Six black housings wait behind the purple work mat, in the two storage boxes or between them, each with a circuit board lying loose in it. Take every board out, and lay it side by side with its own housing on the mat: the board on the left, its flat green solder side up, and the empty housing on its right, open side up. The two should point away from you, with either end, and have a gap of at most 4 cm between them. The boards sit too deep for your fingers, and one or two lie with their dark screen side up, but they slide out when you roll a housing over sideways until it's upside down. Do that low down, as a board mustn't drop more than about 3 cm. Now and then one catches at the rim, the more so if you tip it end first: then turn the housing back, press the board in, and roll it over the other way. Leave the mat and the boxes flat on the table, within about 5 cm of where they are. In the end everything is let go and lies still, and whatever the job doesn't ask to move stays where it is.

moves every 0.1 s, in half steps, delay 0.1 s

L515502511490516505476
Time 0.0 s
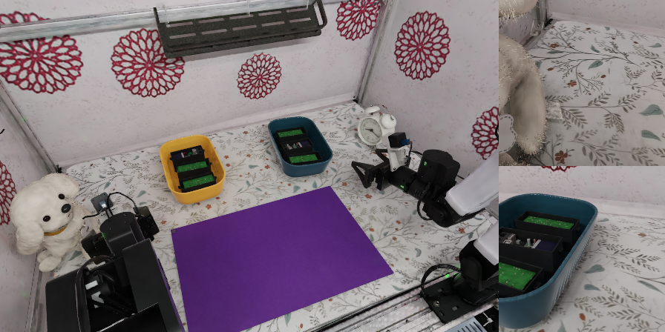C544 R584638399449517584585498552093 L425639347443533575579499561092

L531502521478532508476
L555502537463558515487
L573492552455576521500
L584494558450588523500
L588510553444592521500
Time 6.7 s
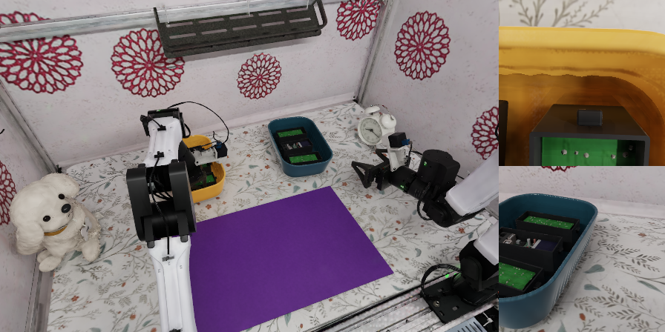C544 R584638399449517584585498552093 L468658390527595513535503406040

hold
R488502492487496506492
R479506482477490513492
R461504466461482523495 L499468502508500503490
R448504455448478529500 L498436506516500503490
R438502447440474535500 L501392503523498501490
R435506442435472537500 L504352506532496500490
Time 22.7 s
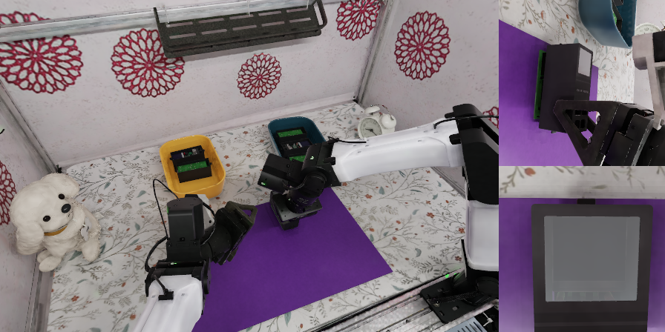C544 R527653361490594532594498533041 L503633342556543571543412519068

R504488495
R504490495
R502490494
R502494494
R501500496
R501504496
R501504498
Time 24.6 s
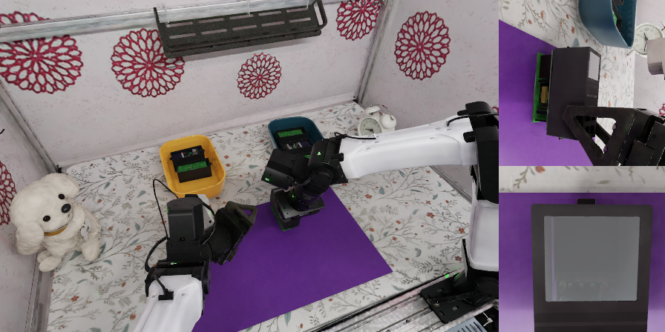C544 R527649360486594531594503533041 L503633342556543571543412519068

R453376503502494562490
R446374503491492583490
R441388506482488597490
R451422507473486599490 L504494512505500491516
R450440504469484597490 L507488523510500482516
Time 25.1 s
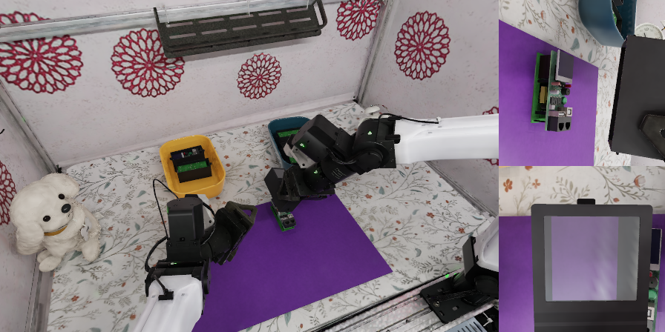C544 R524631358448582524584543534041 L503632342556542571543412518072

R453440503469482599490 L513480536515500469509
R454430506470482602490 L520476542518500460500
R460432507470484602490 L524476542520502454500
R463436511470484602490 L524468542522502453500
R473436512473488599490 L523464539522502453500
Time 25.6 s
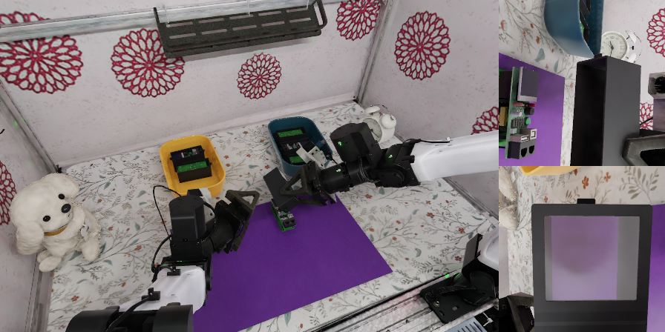C544 R524632359414551504551584518041 L505631350562526574526404512084

R485440514476490595490 L522464535522500453500
R489450515480494580490 L518472529517500461500
R492458518484498566490 L513482525512498470500
R493456515494498551490 L508480515509498480500
R495446509504498539490 L503482509509496486500
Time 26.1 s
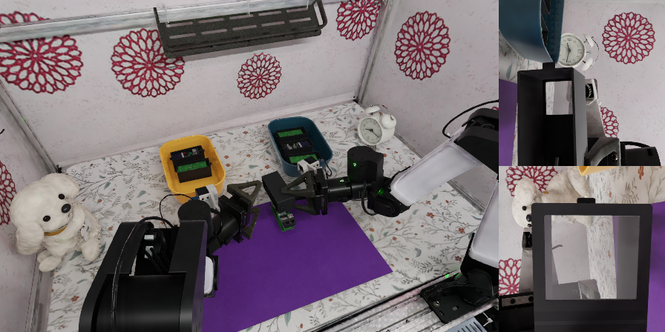C544 R523636361401516496516599496041 L509630357566506575504400505084

R495442509511500531490 L498486506505496491500
R497460509510502520490 L496496505502496494500
R499480510506502513490 L497504503
R501490511506502508490 L497506503
R501494511506502506490 L497508503
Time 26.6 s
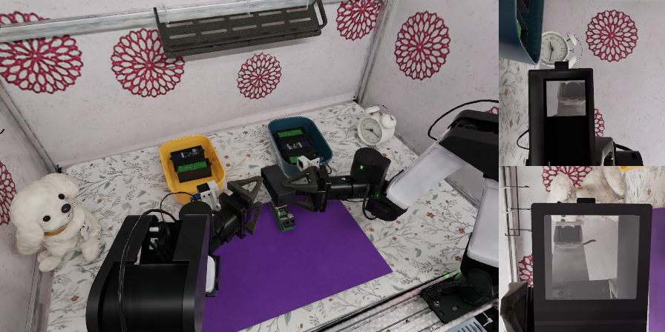C544 R522630361400503495503600497041 L510627357567500575500400500084

R499494508505502504490 L497506501
R499494504 L497506501
R497494503 L500506500
R497498503 L501504498
R497498501
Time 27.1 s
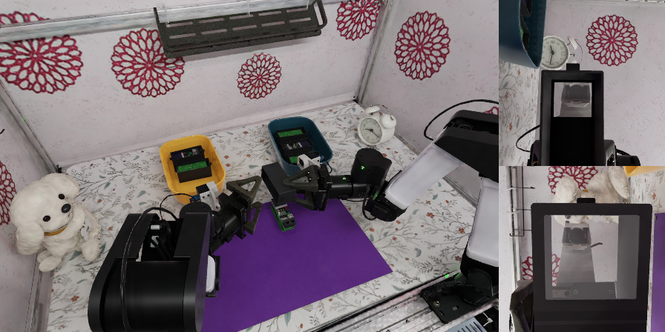C544 R522629362400501495501600498041 L509627358565500576499400501084

hold
hold
hold
hold
hold
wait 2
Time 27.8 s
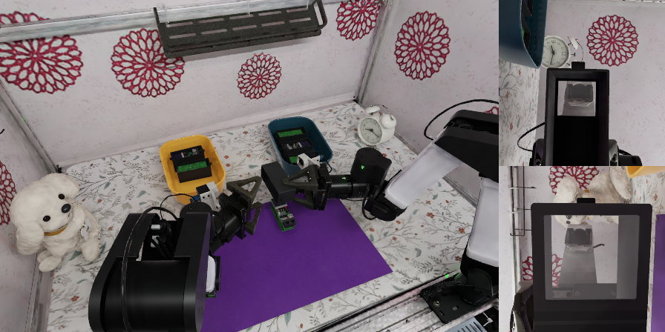C544 R522629362400501495501600499041 L509627358565501576499400502084

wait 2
L508512522496498501500
L517524544491494501500
L535528566491494501500
L547526581493494502500
L540514562497498501500
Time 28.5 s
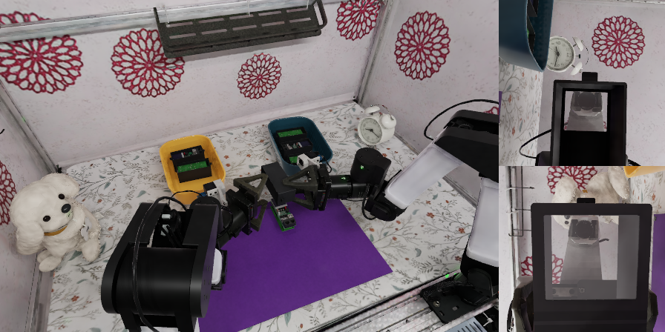C544 R522629362400501495502600499041 L514630363566503576499400504084

L528502541500500500500
L509502522500498500460
L501504515500498500460
L498508512497498501460
L498506512497498501460
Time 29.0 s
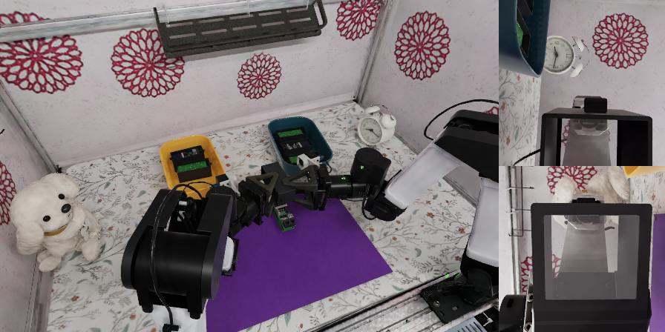C544 R522629362400502496502600498041 L519630368566502575500400503043

R500494500 L499508510497498501461
R499494502 L499508510497498501461
R500496500 L496506511497498501461
R500496500 L495500509500498500490
R500496500 L495496503503498499490
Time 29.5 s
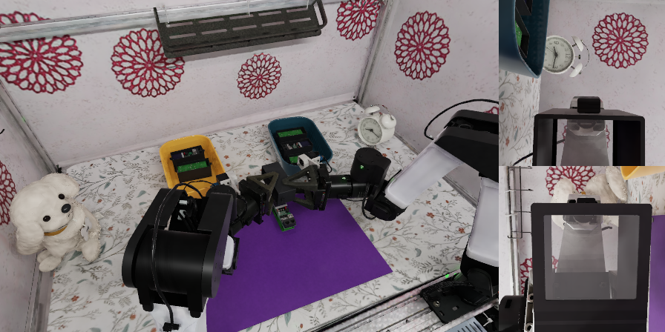C544 R522629362400502496502600498041 L520630369567502574500400503040

R499496497501500503528 L496496501
R499496497501500503528 L496496501
R499496497501500503525 L496496501
L498492499
R500506500 L499490497
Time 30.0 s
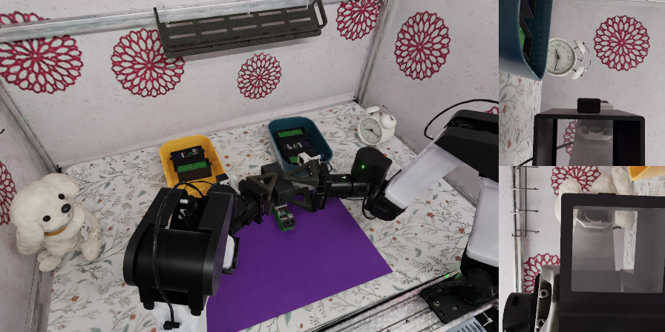C544 R522628362400500496500600500067 L519630370566503575500400504040

R502508501 L499490497
R522504497500496494500 L499492497
R545502492503492492500 L499490497
R580526493503494467500 L487504481496498518490
R608556500502500444500 L477518463489496534490
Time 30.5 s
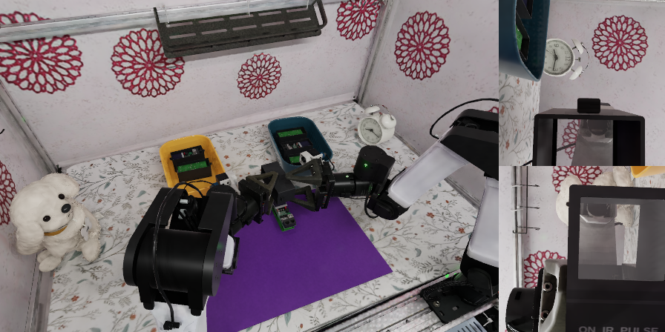C544 R525627362400501495501600502068 L519630370566502575500400503040

R594568498511504417500 L458530423478494560490
R571582488517506398500 L444542397471494579490
R547590484519506386500 L435552375464492594490
R542582489524510379500 L429570364457492602490
R541582484526508374500 L424576363452488604490
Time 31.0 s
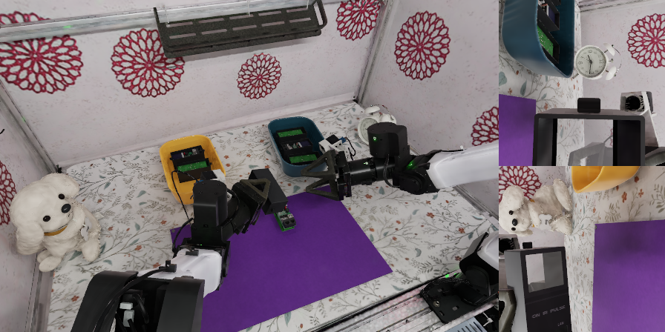C544 R535627365406535504535592515068 L511624356556525579534406505040

R547584484526508372500 L417572363450486604490
R554584484526510374500 L412556367452486604490
R561590487524512379500 L408544372457486602490
R561580489524512384500 L410552377456486599490
R556560491528512391500 L414556380456486595490
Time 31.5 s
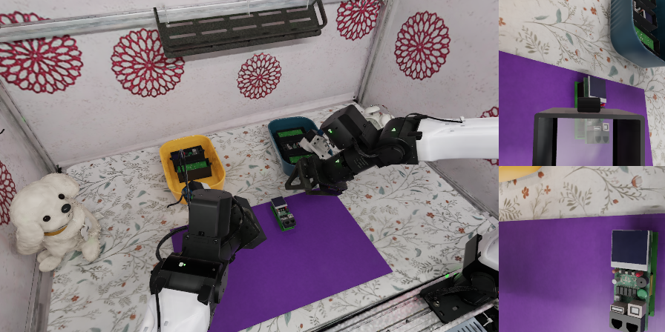C544 R530631362443580519581551529068 L498626335523560577577441523040

R534554488526506405500 L431588397448492586490
R517556480522502417500 L444614409444496578490
R509572492515504442500 L465628440449502557490
R506586506511506466500 L480638464454504537490
R527572515507508479500 L479614474463500523490
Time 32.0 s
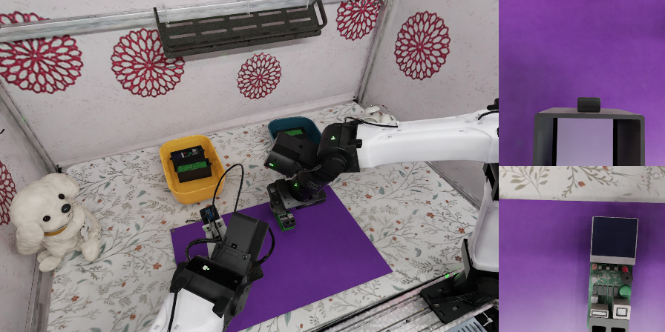C544 R523640357479593531593508537068 L493644321494582556594486531040

R533554520505510485500 L482582485475500517490
R531536515503508486500 L486544491488500511490
R528528511500508487500 L485530489490500509490
R530526510500508487500 L486516485493500508490
R531528508498508487500 L486512485493500508490
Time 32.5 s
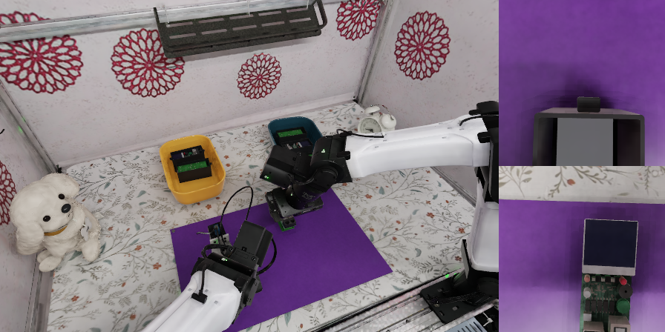C544 R524645358482592534593505536068 L491657319488589545595497532040

R531528508498508487500 L489506484494500506515
R534528507498508487500 L490502486494500506515
R530526506498506487500 L494502485494500506514
R523516501497504489500 L499502489494500506500
R513506500498502493500 L497502489494500506500
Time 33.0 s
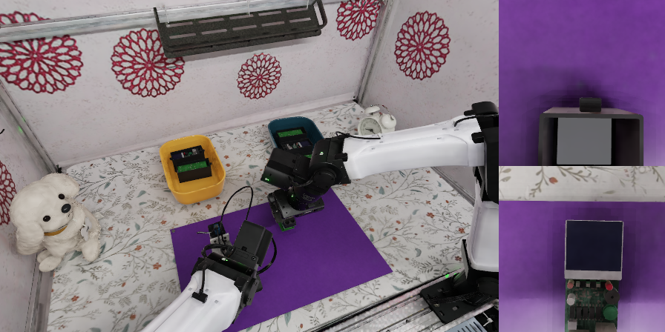C544 R526647360486593535594502534068 L492657320488589545595497532054

R507500498 L495502490494500506500
L493498489496498507500
L493498489496498507500
R497496501 L493498489496498507500
R497496501 L491498489496500507500
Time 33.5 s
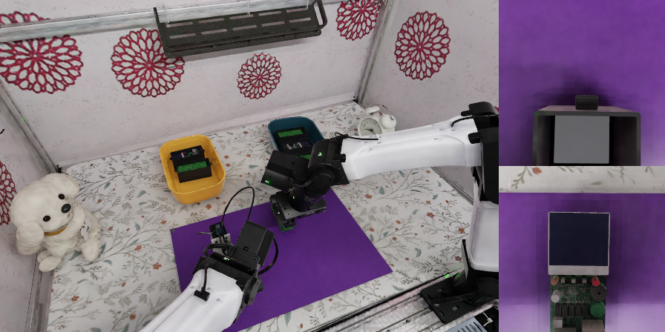C544 R528649359489593534594499533068 L492657320488589545595497532054

R496496501 L491500489494500506500
R496496501 L491502489494500504500
R496496501 L494502492
R496496501 L497502495
R496496501
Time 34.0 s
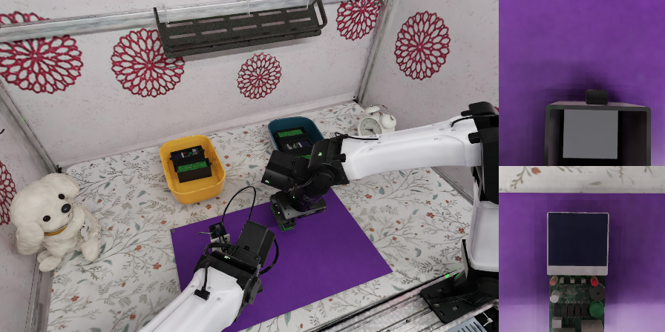C544 R528648359489593534594499533068 L491657319485589543595500533054

R496496501
hold
hold
hold
hold
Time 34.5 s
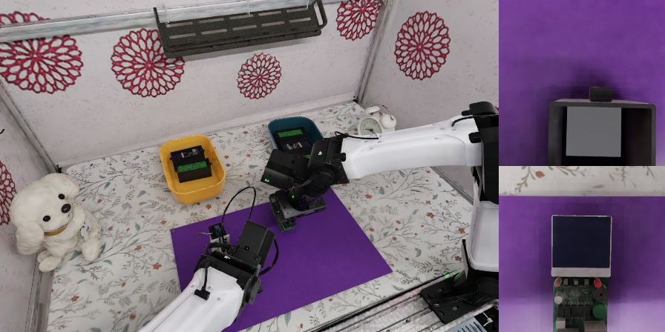C544 R527648360488593534594500533068 L491657318485589542595500533054

R489506509
R479512518499496502500
R470526534
R466538544499498504500
R472554539
R482566530499496502500
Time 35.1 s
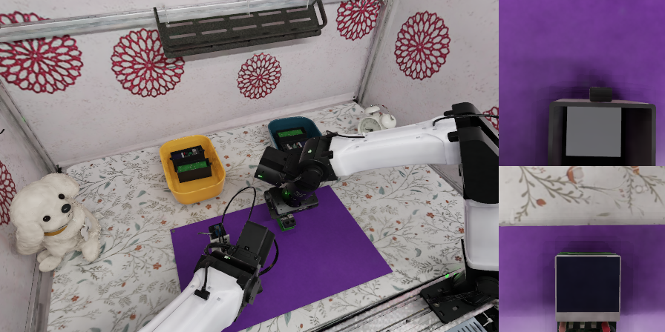C544 R524652365489593535595499532068 L491657318485589542595500533054

R490560518
R497558509498496499500
R503544503 L499482497505500497500
R504530499496498499500 L499462497510500495500
R503520497496498499460 L501432496518500489500
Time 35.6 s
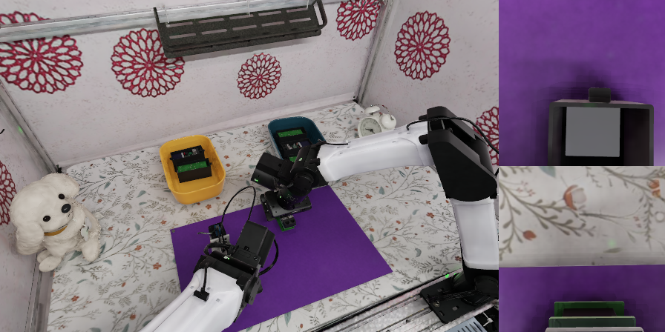C544 R522660370489593535595500532068 L491656318486589544595499533054

R504518495496498499460 L503416497522502486500
R502512494496496499460 L516400503528504474500
R502506494498498499466 L527394509531508464500
R502506494498498499466 L544408525532514449530
R502506494498498499466 L554426541531516439530
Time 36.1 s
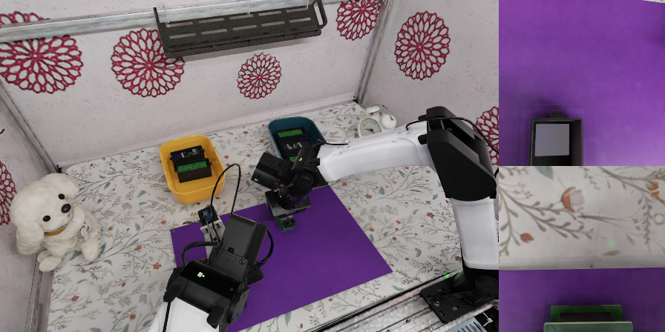C544 R523660370489593535595500531035 L494636321500577563593476529061

R497472497501498509490 L557450549525516432516
R492438497505498516490 L561458552525518430500
R484386497508496534490 L558476553520518429500
R474338496511494550490 L557486555516516427500
R459316490505492573490 L555480556518516428500
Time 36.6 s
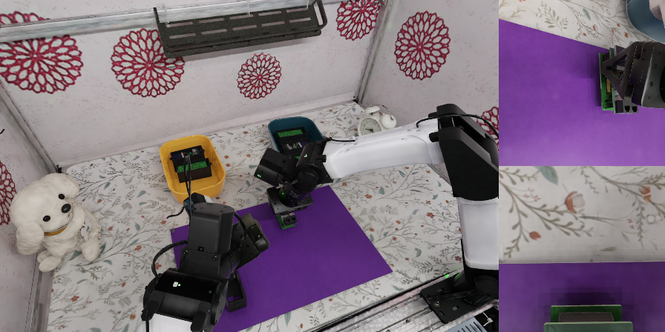C544 R522654370483592536595505532035 L499628330528562574577440521084

R449320489495488589490 L553468556523516425500
R452368486481484593490 L547458554529514425500
R453402484473482594490 L545448555533514427500
R453430482469478593490 L542446552533514427500
R454430480468476595490 L538440551535512427500
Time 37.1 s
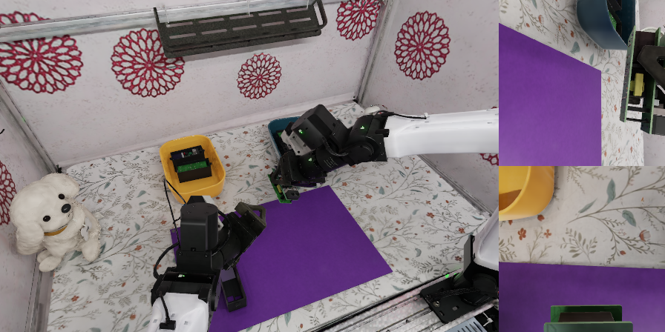C544 R520630369443576529581549532035 L506631340551541575547413516084

R454422480471476600490 L535438546537512428500
R457410483472476602490 L534434543538510431500
R461416485472476602490 L530450531530510443500
R464424488473476600490 L527466520524510455500
R474432489474480595490 L521462507521510469500
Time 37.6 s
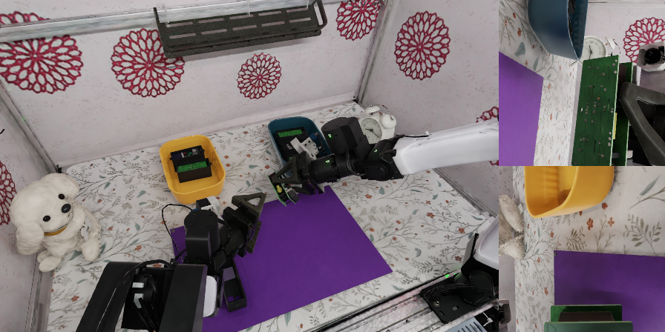C544 R519632369413547511549586516035 L510633350561515578510401511084

R485442489476482591490 L518460498519508481500
R491446489481486576490 L513458492518508489500
R492448493487488565490 L511470491513508494500
R495440490498490550490 L508482490508506494500
R498436487506490540490 L508488490506506496500
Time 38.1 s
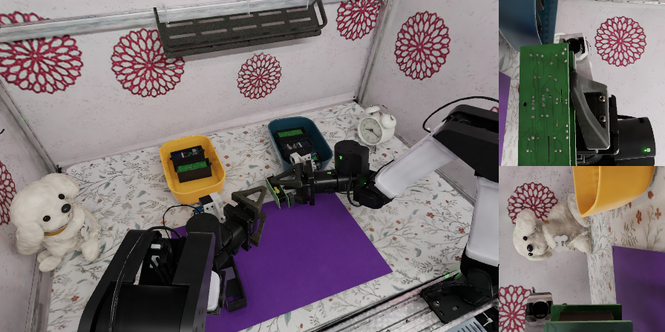C544 R517637371401516503516599495035 L512629352563504578501400504084

R501436484511490529490 L508490490505506497500
R501446485511492523490 L508494490504506499500
R503464486509494516490 L508498490503506499500
R504470489508494513490 L505500491
R504476489507494511490 L504504495
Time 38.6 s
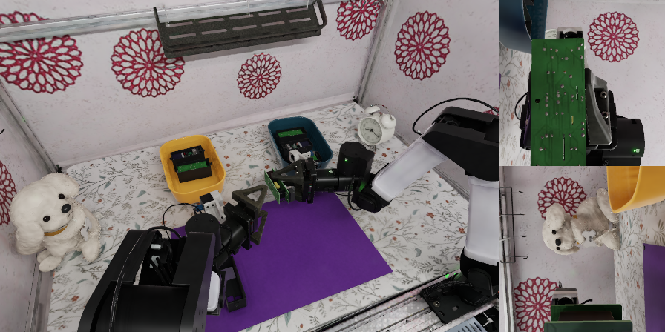C544 R517632370400505501505600496035 L512627351564501577499400502084

R503482492506496508490 L503504499
R501488496505498504490 L500504500
R500494500
hold
hold
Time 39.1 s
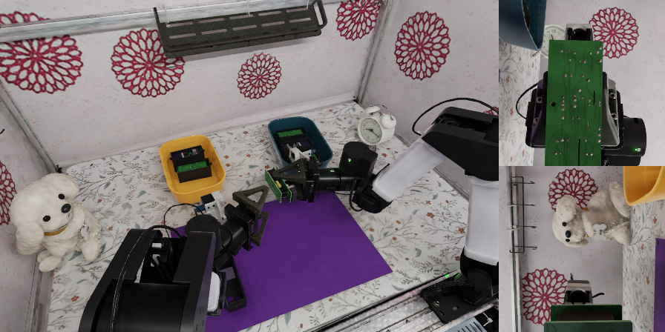C544 R517629369400501499501600498035 L513627351565501576499400502084

L507506523500494500500
L514510545500490500500
L535512565500492500500
L544500576504492501500
L538492557504494499500
L528492537504496501500
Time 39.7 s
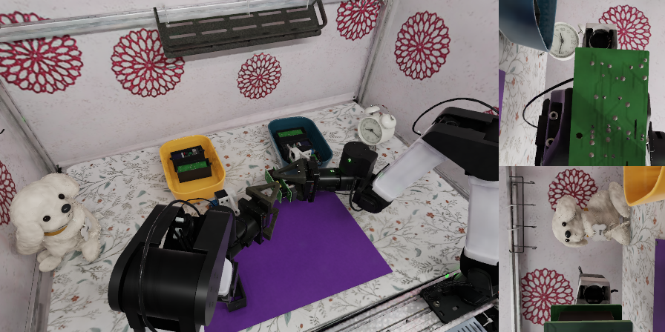C544 R517629369400501499501600499035 L521631358567503575500400504084

L508496520500496500460
L499498516499496502460
L495500515499494502460
R500494500 L496500513499496502460
R500492500 L496502513497496501465
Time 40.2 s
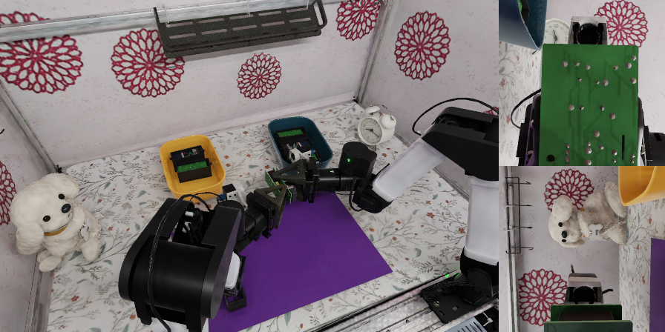C544 R517630369400503499503600498035 L524630360567501574500400502035

R500492500 L494504513497494501466
R500492500 L496504511497496501466
R499494497 L495504509497496501466
R497494497 L494502504500496500490
R497494495 L492498499
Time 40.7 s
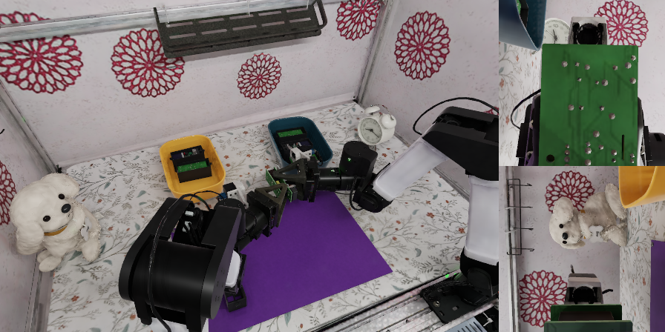C544 R517630370400502499502600498035 L524630360568501574500400502035

R497494495501500503534 L492498499
R499494497501500503534 L492498499
R499496497501500503529 L494498500
R498506499 L497488497506500500490
R498512499 L497486495507500498490
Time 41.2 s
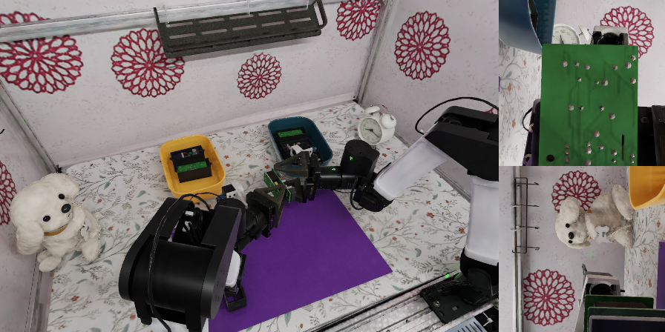C544 R518628370400500500500600500068 L524631361566504575500400505035

R498512499 L499486496507500498490
R498510499 L499486496507502498490
R520504490501492496500 L499488496507502498490
R542498480506484496500 L499488496506502500490
R579512491515474486500 L487500477499502516490
R609526507523468476500 L474514458490500535490
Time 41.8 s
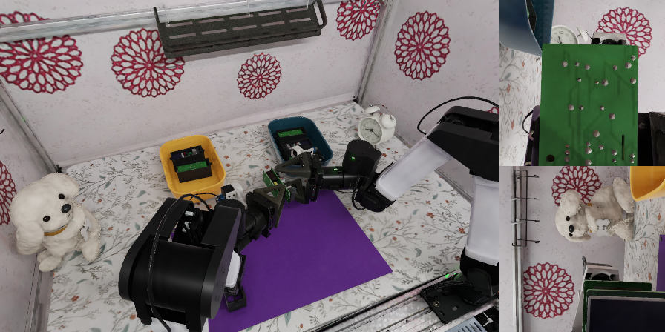C544 R520627368400501496501600502068 L523631361566503575501400504035

R596526528535466472500 L443532418479496563490
R573524529541464467500 L423550390470496583490
R545524517538462468500 L406556371466494596490
R541530510534464469500 L397566362459492602490
R546552503524466466500 L387578352453490609490
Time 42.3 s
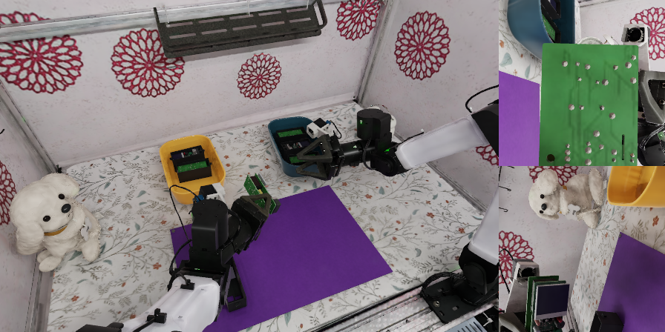C544 R533624379403517485511594531068 L511625347556524579534406504035

R551564500518468464500 L378566343452488612490
R551566498520464460500 L369546342457486614490
R556566496523462457500 L366536341457486614490
R563556502533454452500 L374548348453486609490
R569544508542448449500 L385562358447486600490
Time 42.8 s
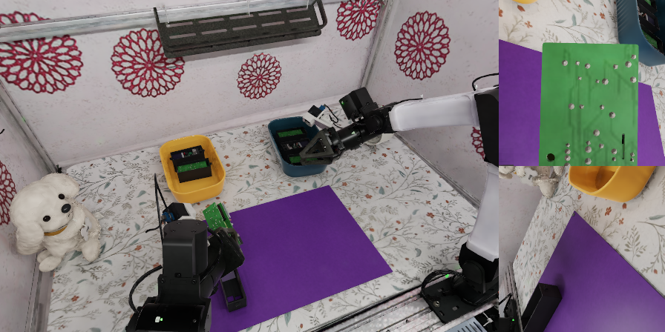C544 R536628387411539476519579558068 L490626325520555581579442520035

R574540519550442445500 L408592378442490586490
R579538522556440441500 L427602397444494574490
R576538525556440441500 L463620439447500545490
R573536529556440439500 L489636469448500523490
R565536539558442439500 L499618483454500512490
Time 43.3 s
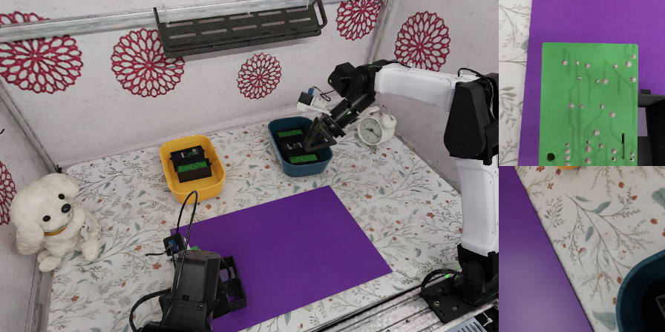C544 R541628401433572482513535593068 L478643308489579561594489531035

R562538548560442440500 L504588493468500506490
R547546543549448447500 L503544499486500504490
R533552541543454453500 L499524496493498502490
R526582523517468461500 L497508495
R522606510496480467500 L496504492
